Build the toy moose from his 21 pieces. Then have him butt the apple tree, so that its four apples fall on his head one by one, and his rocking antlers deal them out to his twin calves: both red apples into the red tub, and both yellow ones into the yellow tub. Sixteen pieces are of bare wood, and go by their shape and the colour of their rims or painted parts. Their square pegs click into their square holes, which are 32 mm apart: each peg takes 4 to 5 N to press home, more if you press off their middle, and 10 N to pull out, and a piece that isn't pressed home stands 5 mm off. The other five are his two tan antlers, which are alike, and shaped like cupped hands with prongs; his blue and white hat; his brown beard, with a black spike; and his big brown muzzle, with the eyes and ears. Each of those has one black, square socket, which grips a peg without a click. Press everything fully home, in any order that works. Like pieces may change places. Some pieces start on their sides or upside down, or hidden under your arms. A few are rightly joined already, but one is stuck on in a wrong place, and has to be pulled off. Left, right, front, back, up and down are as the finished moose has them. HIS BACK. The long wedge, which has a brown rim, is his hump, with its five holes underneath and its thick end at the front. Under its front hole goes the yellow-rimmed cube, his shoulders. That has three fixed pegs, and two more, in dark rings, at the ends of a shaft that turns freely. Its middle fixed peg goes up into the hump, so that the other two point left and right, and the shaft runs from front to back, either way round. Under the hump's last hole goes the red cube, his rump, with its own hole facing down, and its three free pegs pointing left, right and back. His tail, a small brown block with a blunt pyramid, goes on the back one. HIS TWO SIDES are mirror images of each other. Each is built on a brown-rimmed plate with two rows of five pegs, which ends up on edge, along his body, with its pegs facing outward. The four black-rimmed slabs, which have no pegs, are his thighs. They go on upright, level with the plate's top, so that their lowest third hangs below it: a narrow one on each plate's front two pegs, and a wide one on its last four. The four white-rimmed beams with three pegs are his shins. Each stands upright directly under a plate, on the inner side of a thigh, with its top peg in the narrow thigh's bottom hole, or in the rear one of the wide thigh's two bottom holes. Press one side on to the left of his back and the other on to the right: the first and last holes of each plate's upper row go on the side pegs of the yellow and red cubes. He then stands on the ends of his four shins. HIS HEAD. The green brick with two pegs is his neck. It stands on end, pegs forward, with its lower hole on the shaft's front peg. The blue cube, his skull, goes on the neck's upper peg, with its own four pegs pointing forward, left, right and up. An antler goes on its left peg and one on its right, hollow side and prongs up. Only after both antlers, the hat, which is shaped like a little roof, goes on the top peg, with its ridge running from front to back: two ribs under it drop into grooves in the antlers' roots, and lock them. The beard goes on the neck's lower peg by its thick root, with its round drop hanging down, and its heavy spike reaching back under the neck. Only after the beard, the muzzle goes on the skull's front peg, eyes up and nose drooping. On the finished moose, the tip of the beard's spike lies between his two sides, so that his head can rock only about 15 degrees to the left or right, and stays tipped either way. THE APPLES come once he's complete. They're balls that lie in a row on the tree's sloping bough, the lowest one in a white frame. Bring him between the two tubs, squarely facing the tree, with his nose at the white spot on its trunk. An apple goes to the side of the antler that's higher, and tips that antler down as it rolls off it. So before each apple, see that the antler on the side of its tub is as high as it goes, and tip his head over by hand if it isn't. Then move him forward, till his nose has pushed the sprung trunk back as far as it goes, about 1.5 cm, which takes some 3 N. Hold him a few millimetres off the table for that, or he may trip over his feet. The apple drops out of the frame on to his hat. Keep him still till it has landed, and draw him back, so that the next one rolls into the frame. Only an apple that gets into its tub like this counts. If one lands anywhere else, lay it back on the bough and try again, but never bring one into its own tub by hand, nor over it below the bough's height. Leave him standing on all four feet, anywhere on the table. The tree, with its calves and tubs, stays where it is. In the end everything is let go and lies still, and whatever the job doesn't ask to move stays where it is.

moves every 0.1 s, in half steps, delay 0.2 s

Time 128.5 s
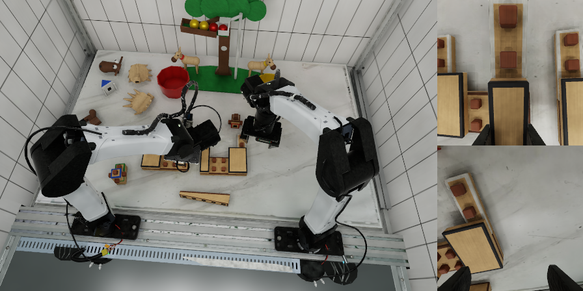C561 R533689354499600500596501473070 L473697351485588545598519496031

R500486502 L499526508508496503490
R500490502 L494522504506498506490
R502496500 L492512501504498506490
L494500502504498506490
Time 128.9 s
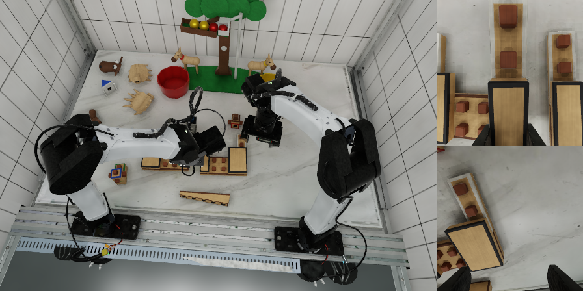C561 R533687354499600501596501473070 L474700352485587546598518498031

L492498503504498506490
L490498501504500506490
L490498501504500506490
L490498501505500508490
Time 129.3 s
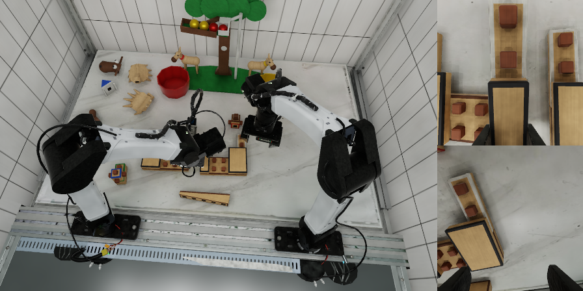C561 R533687354499600501596502473070 L474700352486587547599517499031

L490496501505500508490
L490496501505500508490
L490496501503500508490
L490496499503500508490
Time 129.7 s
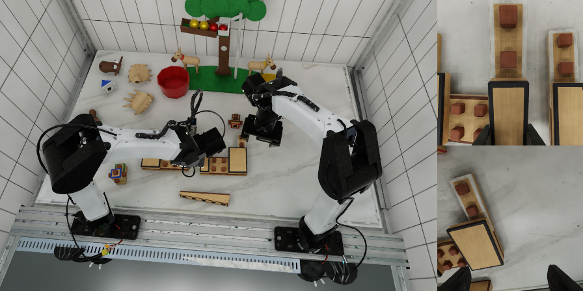C561 R533687354498600502596502472070 L474700353485587547599517499031

L490496499503500508490
L490496499503500508490
L490496499503500508490
L490496499503500508490
L492498499502500506490
L494498498
L496498500
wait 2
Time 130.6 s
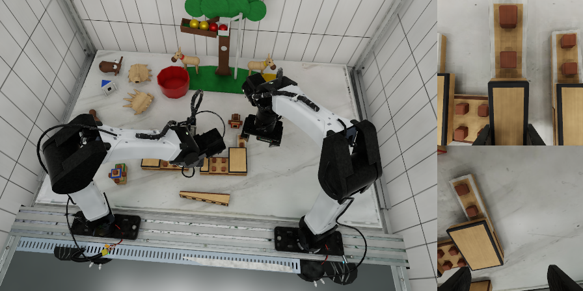C561 R533687354498600502596502472070 L473700353484586548598519499031

L498506498
L498512498498498502490
L498516496
L498518496496498504490
L500516498
L500516498498498504490
L502514498498500504490
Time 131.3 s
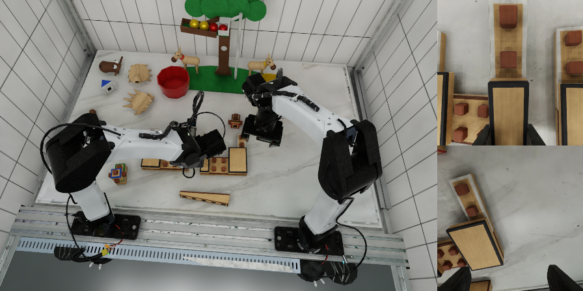C561 R533687354498600501596502472070 L473703352481586547598521500031

L504514500
L504510500498500502490
L504514500
L500512500
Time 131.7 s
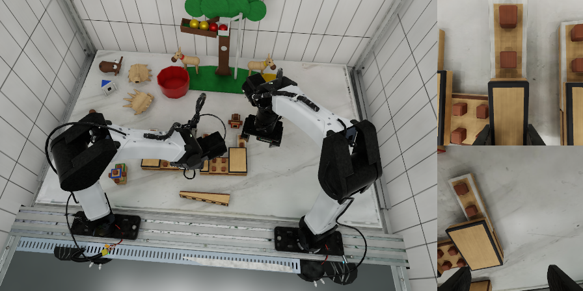C561 R533687354498600501596502472070 L472704352480586547597523500031

L496512498496498502490
L490514499
L486514499494500502490
L482514497494500504490
L478514498494500504490
L478514502494500504490
L477514508492500507490
L477514512492500507490
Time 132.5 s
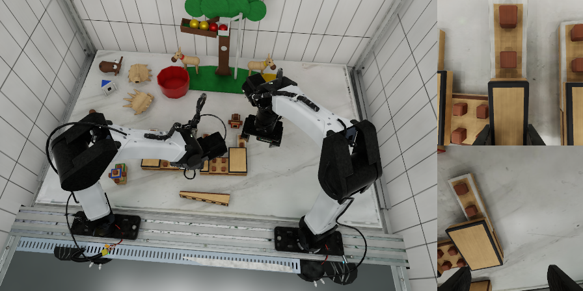C561 R533687354498600501596502472070 L472704352480586547597524499031

L475514516492498507490
L479514518493500509490
L483514515493500509490
L487514509493502509490
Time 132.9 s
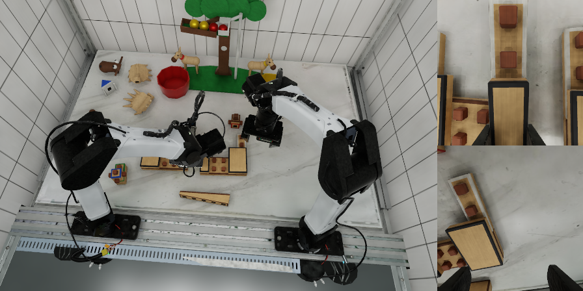C561 R533687354498600501596502472070 L471704355479586546597524500031

L484518507493502509490
L488520507488502499490
L493524509483500491490
L490528507477500484490
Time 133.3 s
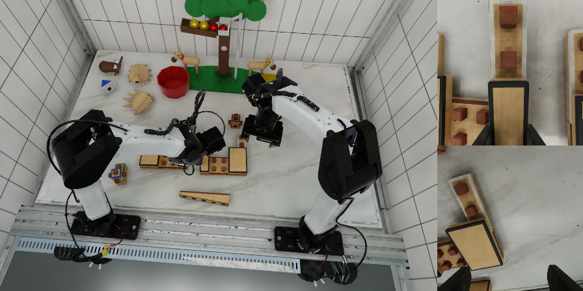C561 R533687354498600501596502472070 L471704355478586545597525499031

L488528505474498478490
L490528505474500474490
L492526505474500472490
L490524501474502474490
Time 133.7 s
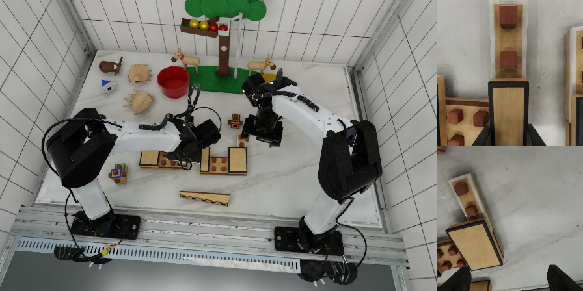C561 R533687354498600501596502472070 L470705356487593535599515498031

L486522495476502478490
L479528487481502487490
L470536478486504495490
L459546467484504505490
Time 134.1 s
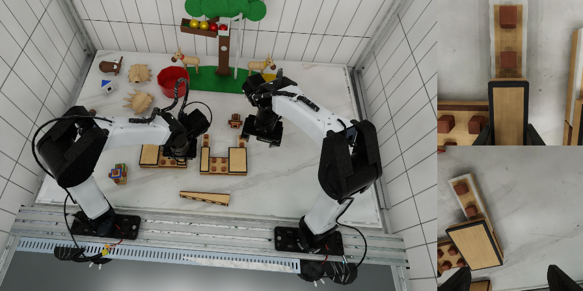C561 R533687354498600501596502472070 L470707356499597525600501499031

L449556456479504514490
L444554450481504519490
L438558442484504523490
L442558446478504528490
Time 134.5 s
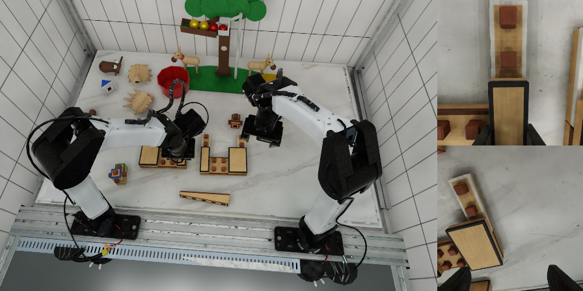C561 R533687354498600501596502472070 L470708356502596527600499499030

L446558452470504534490
L440562448460502531490
L436566447456500523490
L431566441463500513490
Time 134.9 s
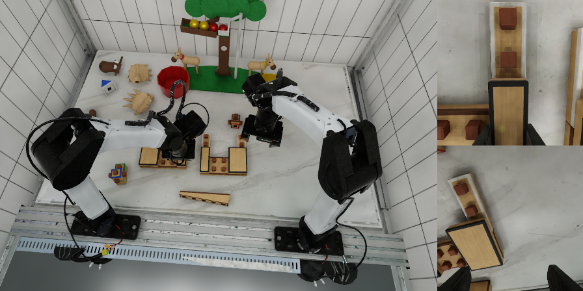C561 R533687354498600501596502472070 L470708356499596527600502498030

L429566437471502510490
L433564439473502518490
L438562442474504528490
L453544459480502524490
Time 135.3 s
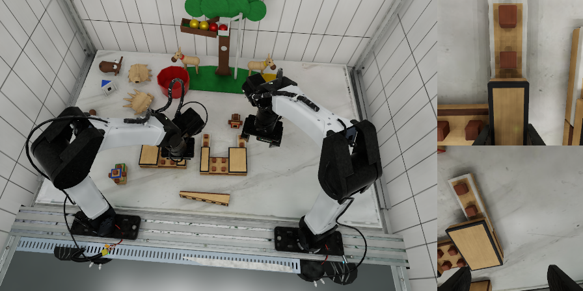C561 R533687354498600501596502472070 L470708356504596526600496498030

L468528476487502515490
L481504489492500507490
L496480502500500500490
L494482502
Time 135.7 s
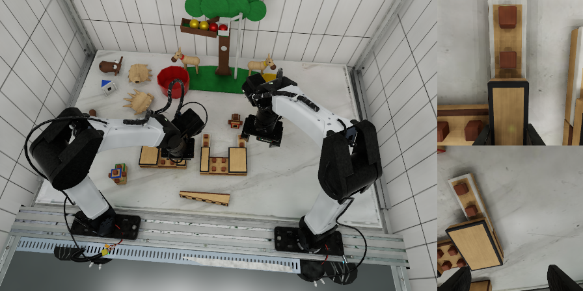C561 R533687354498600501596502472070 L470708356503597526600497498030

L498484502
L500492504
L502496504
L502500504
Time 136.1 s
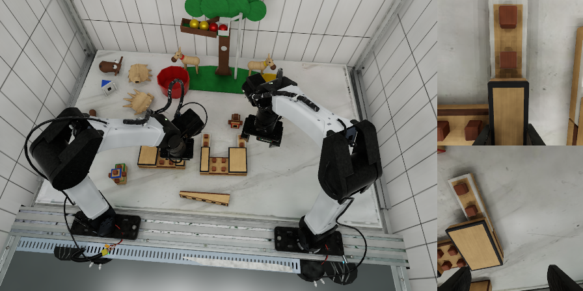C561 R533687354498600501596502472070 L469708356502597526600499498030

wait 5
R490516523514494497500 L500500502500500498514
R481532543526488494500 L500500502500500498507
R466550579547482489505 L502500500498502498506
R448558606567476485505
R435554623581476484507
R429546630589480485500 L504500498
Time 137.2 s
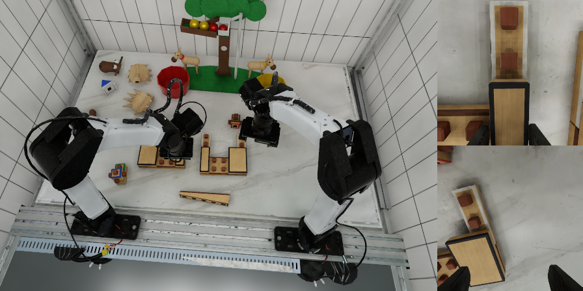C561 R530693359501599515598502479074 L468708357501597526600499499037

R433522621589486487500 L503482492
R434502611590492491500 L503466486
R446484590576496496500 L503446480500502500500
R459476573562500499500 L504428478
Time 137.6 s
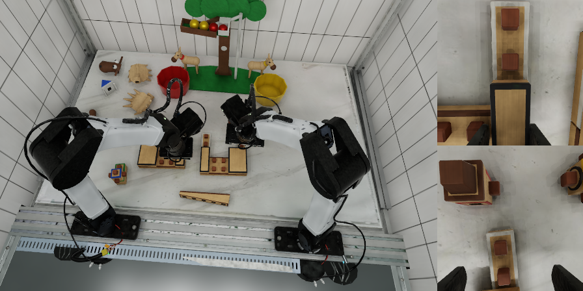C561 R521703371504587549600500491078 L468708356501597526600499499037

R474472556544502501500 L505430480
R485476541530504500500 L505440484
R490486527520502499500 L501460486
R491494517512502497500 L501474490
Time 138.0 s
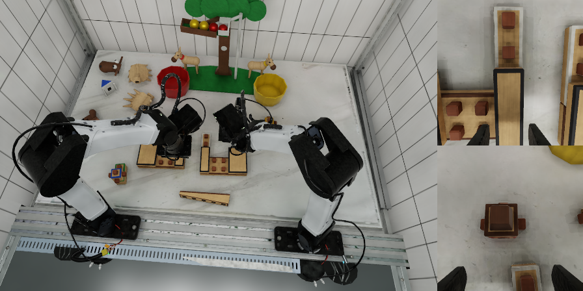C561 R517701378503574567600503492078 L468699354502597526600499497037

R493500511510500497500 L504480496
R493502509508500497500 L508480499
R493502509508500497500 L510480501
R493502509506500498500 L510480503
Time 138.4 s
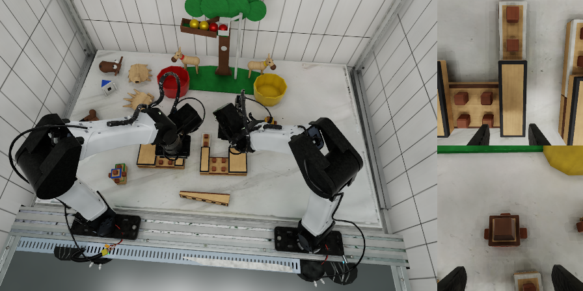C561 R517700379503573568600503492078 L467699352500597524600501498037

R493500509506500496500 L510478503504498496500
R493502509506500496500 L510480503
R493502509506500496500 L510480503504498496500
R493502509506500496500 L510480503504498496500
R493500509506500498500 L510480503504498496500
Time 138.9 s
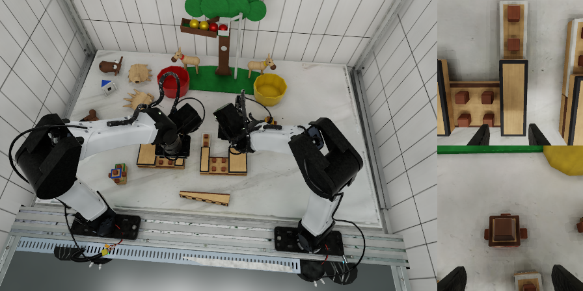C561 R517700379504573569600503492078 L467699352500597524600501498037

R493500509506500498500 L510480503504498496500
R493498509506500498500 L510480503506500496500
R495496508506500500500 L512480503506500496500
R493496509506500500500 L510482503
R493498509506500500500 L510484503
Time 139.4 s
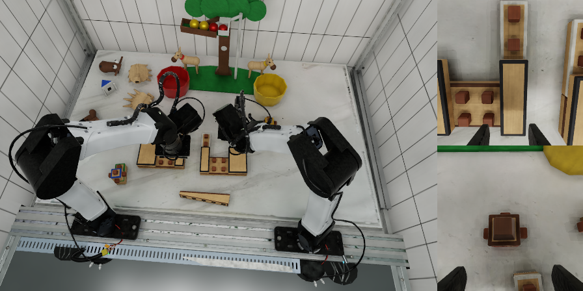C561 R517701379504573569600502492078 L467698352500597524600500498037

R493498509506500500500 L508484503
R495498508 L508484503
R494498506 L508484503
R494498506 L508484503
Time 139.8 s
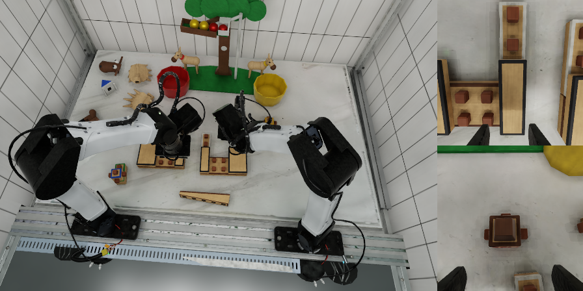C561 R517700379504572569600503492078 L467698352500597524600500498037

R494498506 L508484503
R494498506 L508486503
R494500506 L504492502
R494498506
R494500506
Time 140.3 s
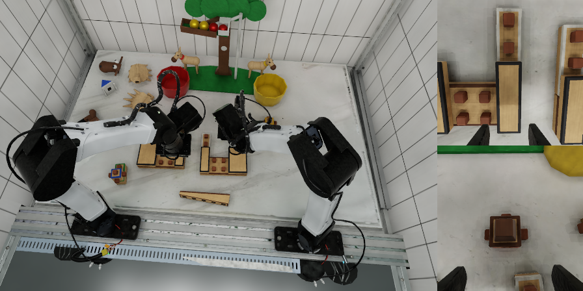C561 R517700379504572569600502492078 L468696353502597526600499498037

R496498506
R496500504
R496500504
R496500504
R496500504
R496500504
R496500504
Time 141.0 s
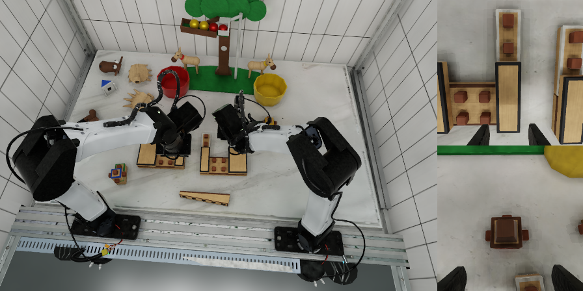C561 R517700379504571570600502492078 L468696353502597526600499498037

hold
hold
hold
hold
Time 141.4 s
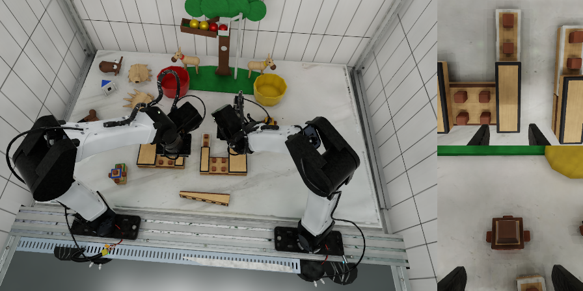C561 R516701380504571570600502492078 L468696353502597526600499498037

R499510518
R498520534
R497526544502500502500
R496518550504500506500
R495500542505500508500
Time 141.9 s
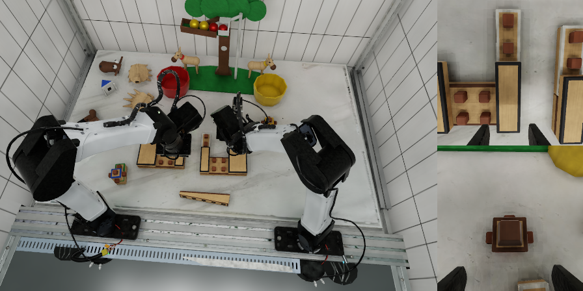C561 R517706382506572570600499492078 L468696353502597526600499498037

R491498539505498510500
R488498533503498510500
R490502527503498508500
R494506525500498506500
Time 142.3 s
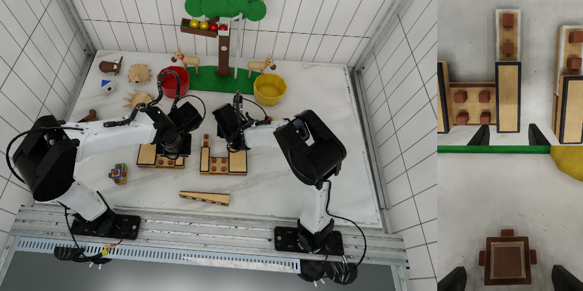C561 R517707386506570571600501492078 L468696353502597526600499498037

R494504525500498506500
R494502527501498508500
R494500523501498508500
R493496517501498508500
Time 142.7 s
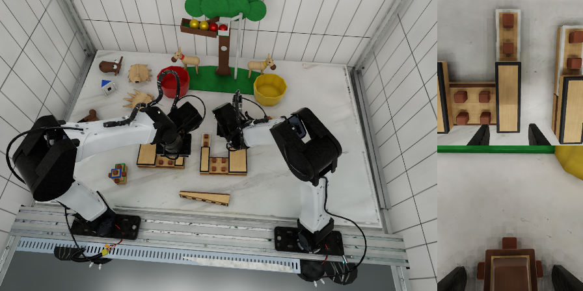C561 R517709388506570571600500492078 L468696353502597526600499498037

R493494513500498506500
R491492513500498506500
R493492513500498506500
R494498506
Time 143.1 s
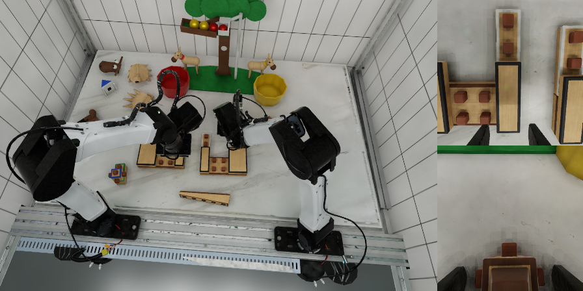C561 R517710389505570571600501492078 L468696353502597526600499498037

R496502500498498502500
R498504498
R500504498
R502504500
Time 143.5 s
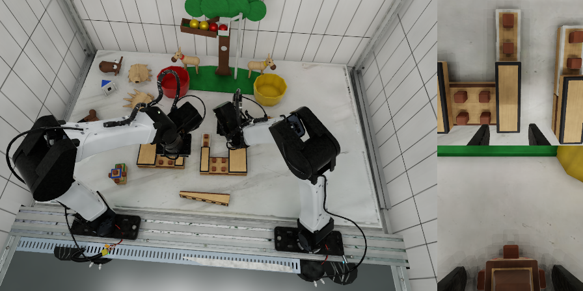C561 R517710389505570571600501492078 L468696353502597526600499498037

R502504500
R502504500
R502504500
R502504500
R500504498
R500504498
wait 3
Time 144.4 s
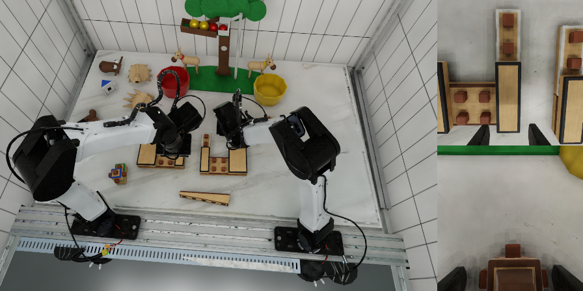C561 R516710389504570571600502493078 L468696353502597526600499498037

hold
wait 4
R500502498500500500460
R500502498500500500460
R500502498500500500460
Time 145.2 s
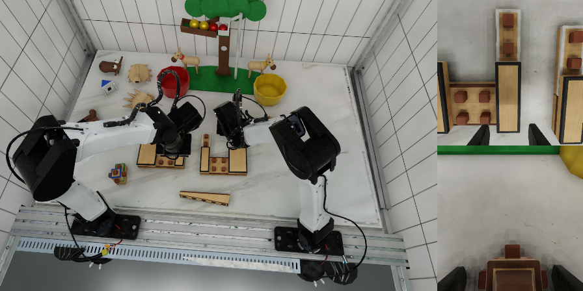C561 R516710389504571571600502493060 L468696353502597526600499498037

R500500500500500500460
R500500500500500500460
R500500500500500500460
hold
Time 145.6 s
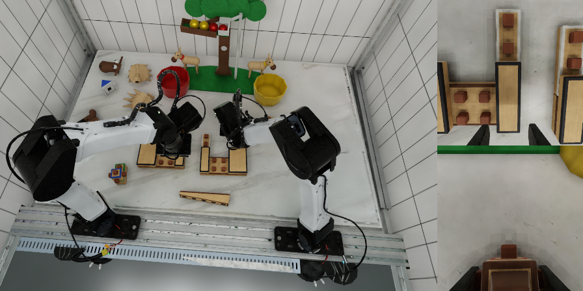C561 R516710389504571571600502493053 L468696353502597526600499498037

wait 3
R500476500 L507502489496514504500
R500450498 L517502481494528506500
R517426507500504500490 L529502464491554511500
R531404516502508500490 L539502455489572515500
R567396539506520504490 L546502444487588515506
R600404553508528503490 L550504440485596515506
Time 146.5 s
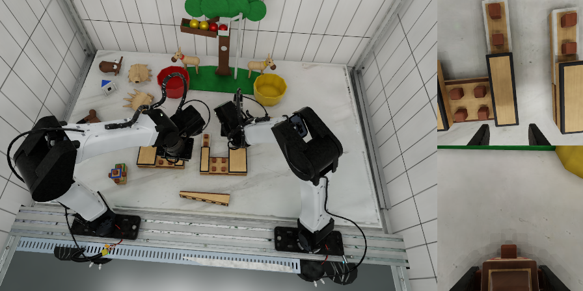C561 R519707389506573568600500491053 L471696348501597524598504479037

R616422550506532502490 L547506436483600515506
R615434540504530502490 L545508435481602517500
R584438528504522502490 L541506431481604515500
R558438522506516504490 L539504429481604515500
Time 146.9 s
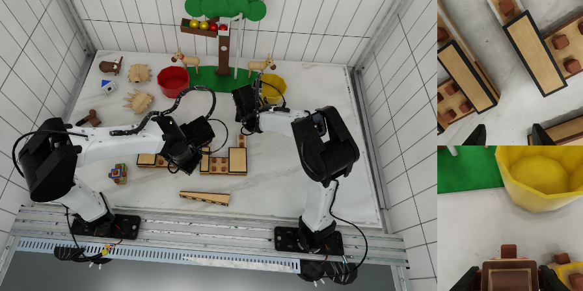C561 R538699396518573566597500474053 L477696338503598517577509437045

R523440516508508503490 L535504425481606513500
R505446514510504503490 L535504425481606513500
R497450510510500503490 L529504430481598511500
R495450512510500505490 L525504434481590509500
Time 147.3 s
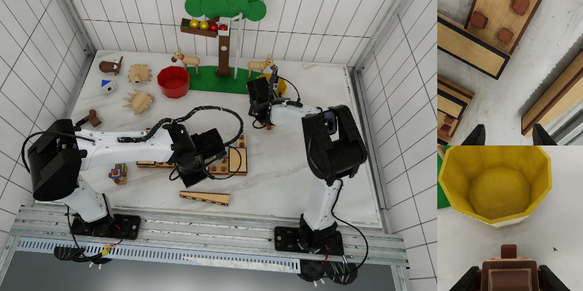C561 R545698397523574564595499468053 L482696327501599510536509407045

R495450512510500505490 L518504449482572507500
R493450513510500503490 L515504459484556505500
R493450513512500503490 L512504473486536503500
R493448513512500503490 L513504481488522501500
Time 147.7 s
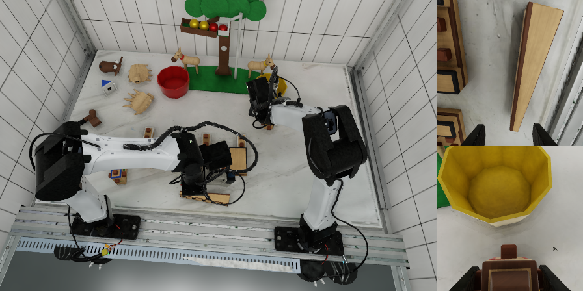C561 R545698397522574564595499468053 L484697319499600504496504400045

R495448512512502503490 L513504487490512501500
R495448514512502503490 L513502487490508499500
R495448512512502503490 L513502489490506499500
R495448514512502503490 L513504489490506499500
